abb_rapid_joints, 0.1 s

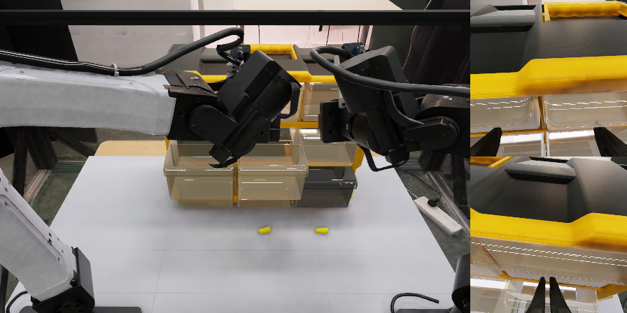R joints 56 62 49 -20 46 22, 271 -118 245, 92 9 -38, 12 -99 5, 3. L joints -66 79 62 -27 -55 -37, 269 51 241, 92 -3 -38, -4 -100 -1, 92. Camera -259 55 553, 79 0 -61, 1 -100 0
T_ROB_R: MoveAbsJ [56.4,61.9,48.9,-20.3,46.4,22.3], vmax, fine, tool0;
T_ROB_R: g_MoveTo 3.1;
T_ROB_L: MoveAbsJ [-65.9,79.5,62.3,-26.5,-55.5,-37.4], vmax, fine, tool0;
T_ROB_L: g_MoveTo 91.8;

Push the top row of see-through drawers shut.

T_ROB_R: MoveAbsJ [53.6,63.0,51.2,-18.0,43.5,20.4], vmax, fine, tool0;
T_ROB_R: g_MoveTo 3.4;
T_ROB_L: MoveAbsJ [-64.2,80.0,64.5,-24.9,-56.2,-33.8], vmax, fine, tool0;
